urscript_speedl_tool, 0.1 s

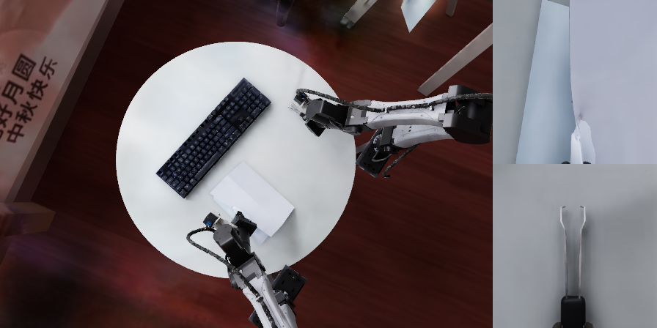R 205 1017 271, -37 88 28, 61 1 79, 13. L -24 995 -57, -5 80 59, 49 -50 71, 8. Camera 1031, 0 99 11, 100 0 0

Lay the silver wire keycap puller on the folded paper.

speedl(in_tool([0.051, -0.013, -0.124, 0.08, 0.00, -0.06]), a=5) # right
rq_move(255) # right
speedl(in_tool([0.000, 0.000, 0.000, 0.00, 0.00, 0.00]), a=5) # left
rq_move(255) # left
